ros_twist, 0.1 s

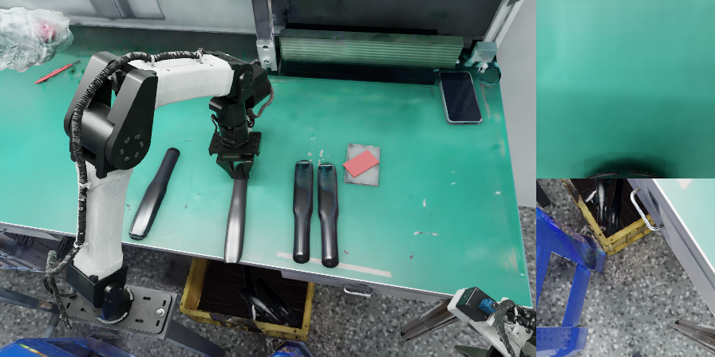R 35 -219 109, 29 49 -82, 87 -50 1, 36. L 316 203 15, -28 -3 -96, 12 -99 0, 31. Camera -83 -2 717, 48 17 -86, 19 -98 -9

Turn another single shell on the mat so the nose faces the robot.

right_twist: {linear: {x: 0.000, y: 0.000, z: 0.000}, angular: {x: 0.00, y: 0.00, z: 0.00}}
right_gripper: {position: 0.036}
left_twist: {linear: {x: -0.045, y: 0.018, z: 0.134}, angular: {x: 0.05, y: 0.11, z: -0.49}}
left_gripper: {position: 0.000}
